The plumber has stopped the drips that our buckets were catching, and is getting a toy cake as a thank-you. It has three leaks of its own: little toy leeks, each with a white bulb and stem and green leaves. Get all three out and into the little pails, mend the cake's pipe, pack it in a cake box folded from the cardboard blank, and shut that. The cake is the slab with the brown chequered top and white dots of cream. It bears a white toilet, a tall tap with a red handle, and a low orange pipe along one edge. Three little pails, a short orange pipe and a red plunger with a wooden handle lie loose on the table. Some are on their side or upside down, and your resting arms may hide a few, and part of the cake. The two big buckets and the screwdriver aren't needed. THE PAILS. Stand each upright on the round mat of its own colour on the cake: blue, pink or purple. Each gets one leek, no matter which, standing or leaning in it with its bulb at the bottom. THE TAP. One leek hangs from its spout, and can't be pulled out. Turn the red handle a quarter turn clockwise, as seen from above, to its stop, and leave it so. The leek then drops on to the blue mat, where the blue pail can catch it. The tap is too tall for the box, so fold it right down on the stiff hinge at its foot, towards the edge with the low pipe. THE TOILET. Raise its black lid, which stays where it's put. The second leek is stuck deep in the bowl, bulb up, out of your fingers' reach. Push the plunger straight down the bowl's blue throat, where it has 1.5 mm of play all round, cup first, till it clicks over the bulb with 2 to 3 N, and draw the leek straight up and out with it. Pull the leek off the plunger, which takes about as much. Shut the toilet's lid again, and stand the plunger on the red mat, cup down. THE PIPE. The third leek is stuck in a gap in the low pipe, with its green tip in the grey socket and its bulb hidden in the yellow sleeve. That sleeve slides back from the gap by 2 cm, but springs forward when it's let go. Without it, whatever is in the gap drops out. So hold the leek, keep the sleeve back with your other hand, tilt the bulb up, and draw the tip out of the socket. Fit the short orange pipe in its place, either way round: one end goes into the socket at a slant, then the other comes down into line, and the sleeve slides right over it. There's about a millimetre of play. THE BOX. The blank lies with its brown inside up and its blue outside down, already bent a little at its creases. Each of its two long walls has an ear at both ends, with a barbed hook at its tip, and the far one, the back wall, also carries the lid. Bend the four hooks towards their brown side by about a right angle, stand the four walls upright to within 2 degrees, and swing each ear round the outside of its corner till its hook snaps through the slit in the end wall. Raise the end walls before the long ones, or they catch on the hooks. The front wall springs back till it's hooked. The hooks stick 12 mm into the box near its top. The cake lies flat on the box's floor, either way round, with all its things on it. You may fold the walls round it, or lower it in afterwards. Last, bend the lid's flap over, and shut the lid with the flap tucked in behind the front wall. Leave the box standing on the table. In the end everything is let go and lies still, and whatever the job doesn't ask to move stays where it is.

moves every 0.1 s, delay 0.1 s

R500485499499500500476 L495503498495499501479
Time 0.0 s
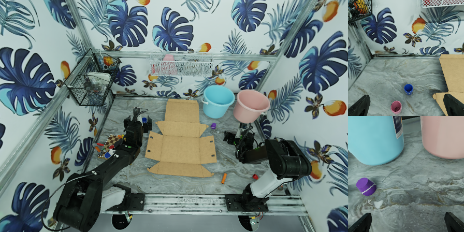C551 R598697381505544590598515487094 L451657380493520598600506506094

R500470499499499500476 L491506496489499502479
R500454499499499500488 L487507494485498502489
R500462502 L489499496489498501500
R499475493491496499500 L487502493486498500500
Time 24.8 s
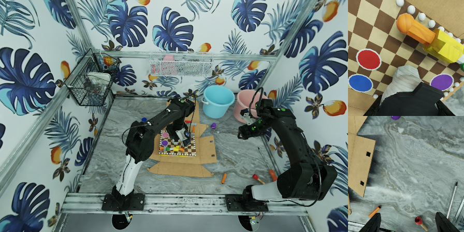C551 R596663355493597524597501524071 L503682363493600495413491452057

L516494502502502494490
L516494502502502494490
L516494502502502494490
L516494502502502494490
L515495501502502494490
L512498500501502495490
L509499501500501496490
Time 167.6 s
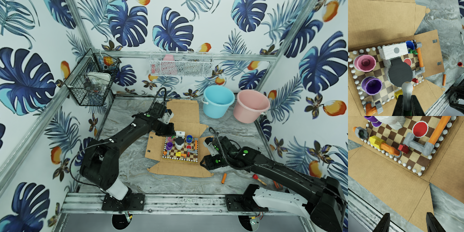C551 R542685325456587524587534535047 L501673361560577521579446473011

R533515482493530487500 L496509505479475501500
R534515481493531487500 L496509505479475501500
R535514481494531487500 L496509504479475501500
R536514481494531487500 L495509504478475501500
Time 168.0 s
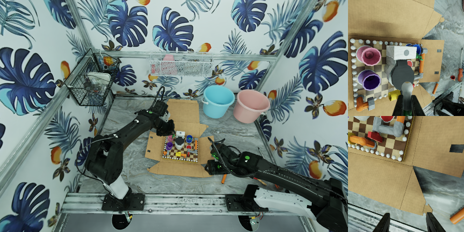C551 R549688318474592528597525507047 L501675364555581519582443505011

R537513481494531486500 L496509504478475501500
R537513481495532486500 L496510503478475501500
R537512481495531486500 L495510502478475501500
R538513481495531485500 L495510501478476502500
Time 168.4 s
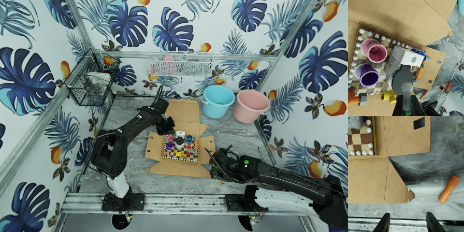C551 R555690313488595528597517485047 L500677367552584516579446529011

R539513480495531484500 L495510502478476502500
R538512480496530485500 L496510501478476502500
R532508485497523487500 L496509498482482501500
R525504492499516490500 L496509497482481501500
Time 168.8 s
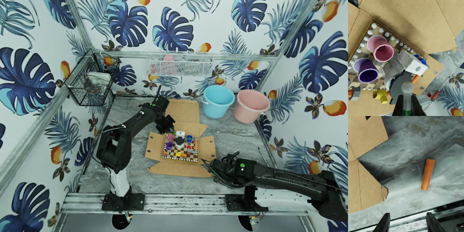C551 R562694307503597524592507461047 L500679369549586512570453554011

R519502497500510492500 L497508498480480501500
R516501499500506493500 L498508499478478501500
R515501499500504493500 L498509499477477500500
R514501499500503492500 L498510497476476500500
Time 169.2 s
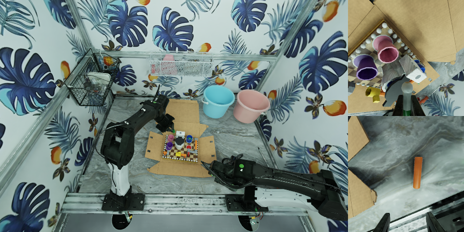C551 R564694306506597522588505452047 L499680373547588508556463574011

R514501499500502492500 L498510496475476500500
R514501499500502493500 L499509496476476500500
R513500499501502493500 L499509495476477500500
R513500499501502493500 L499507493480482500500
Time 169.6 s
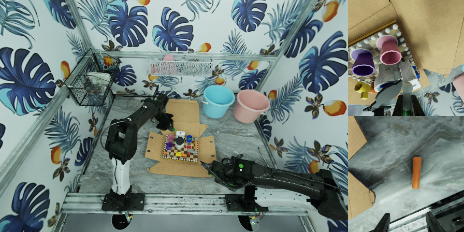C551 R564695306507597522587504452047 L499682375546589502538478590011

R513500499501502493500 L499507493480482500500
R514500500501502493500 L499508494479481500500
R514500500500501493500 L499507493481484500500
R514500500500501493500 L499506491485489500500
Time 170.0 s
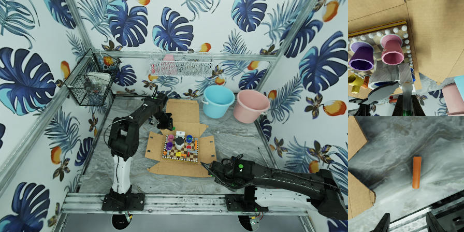C551 R564695306507597522587505451047 L498684377547588499523489597011

R514500500500501493500 L499504488488494500500
R514500499500501493500 L501502488491496500500
R513500499500501493500 L501503489492497500500
R513500499500501493500 L500504489492497500500
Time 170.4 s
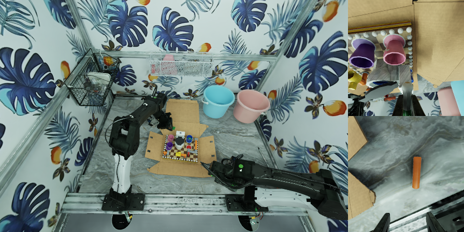C551 R564695306508597522587504451047 L498684377547588497520493598011

R514500500500501493500 L500504490493498500500
R514500500500501493500 L500503490493498500500
R514500500500501493500 L500504489493498500500
R513500499500501493500 L500504490493498500500
R513500499500501493500 L500504490493498500500
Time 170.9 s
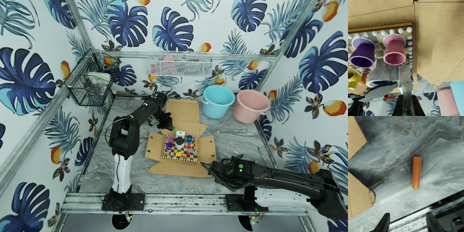C551 R564695306508597522587504451047 L498684377547588497519493598011

R511500499500501494500 L500504490493498500500
R510500500500501495500 L500503490493498500500
R509500500501501495500 L500504489493498500500
R509500500501501495500 L500504490494499500500
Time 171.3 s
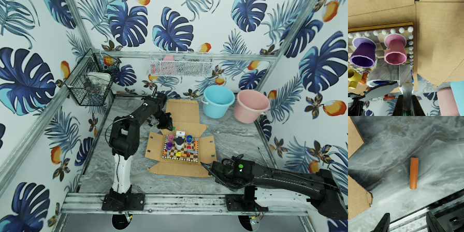C551 R565694306509597522587503451047 L498684376547588496519494598011

R509500500500501496500 L500504491494499500500
R509500500500501496500 L500504492494499500500
R509500500500501496500 L500504492495499500500
R509500499500501496500 L500504492495499500500
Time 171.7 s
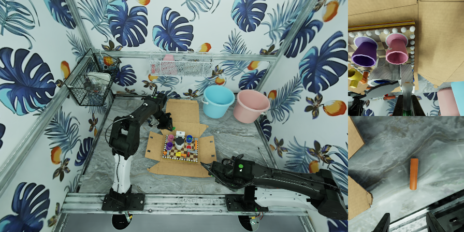C551 R565694306509597523587503451047 L498684376547588495519495598011

R508500500500501496500 L500503493495499500500
R509500499500501496500 L500503493495499500500
R509500499500501496500 L500503493495499500500
R509500500500501496500 L500503493496499500500
R508500500500501496500 L500503493496499500500
R508500500500501496500 L500503494496499500500
R508500500500501496500 L500503494496499500500
R508500500500501496500 L500503494496499500500
R508500500500501496500 L500503494496499500500
R508500500500501496500 L500503494497499500500
R506500500500501497500 L500503494497500500500
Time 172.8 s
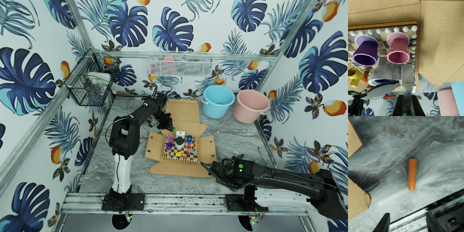C551 R566694306511597522587502451047 L498684375548588495518496598011

R504500500 L499503495497500501500
R502500500 L499503495497500501500
L499503495
L500502496
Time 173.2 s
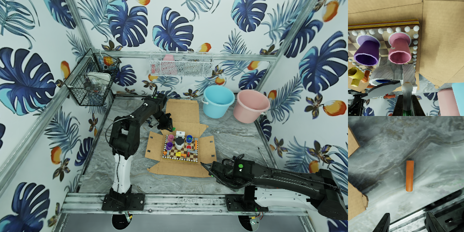C551 R567694306512597522587500451047 L498684375548588494518497598011

L500502496
L500502497
L500502497
L500502497
L500502497
L500502497
L500501497
L500501497
L500501498
hold
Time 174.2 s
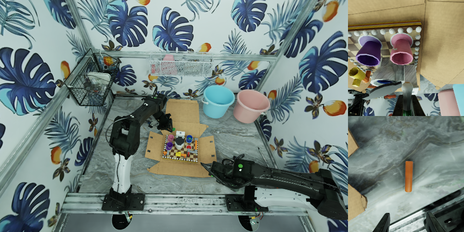C551 R567694306513597523587500451047 L498685374547588493518498598011

hold
L499510496
L499518494
L498519494
L500517498
L502512503503500498500
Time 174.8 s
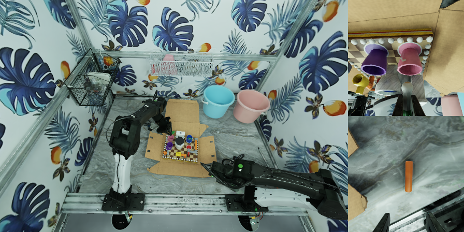C551 R567694306513597523587500451047 L497690372546588490518502598011

L503512504503500498500
L503508503503500498500
L502508503
L502510502
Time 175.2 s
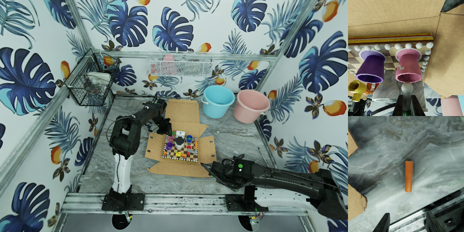C551 R567694306513597523587500451047 L497693372547588491518501598011

L501511502
L501512501
L501512501
L501509501
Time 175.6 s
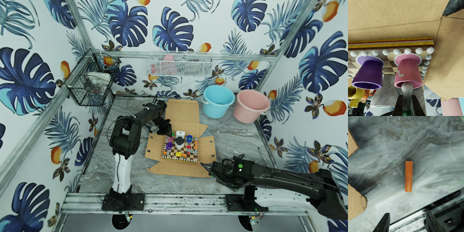C551 R567694306513597523587500451047 L497696372547588491518500598011

L501506502
L501504501
L501504501
L501504500
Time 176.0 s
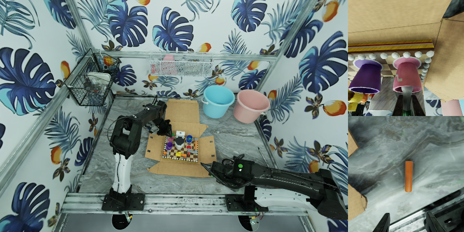C551 R567694306513597523587500451047 L498696372547588492518499598011

L500504500
L500503500
L500504499
L500504499
L500504499
L500503500
L500503500
L500502500
hold
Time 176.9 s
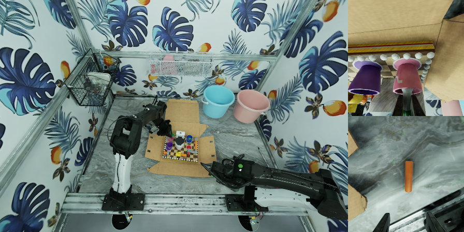C551 R567694306513597523587500451047 L498697372548588492518499598011

hold
hold
hold
hold
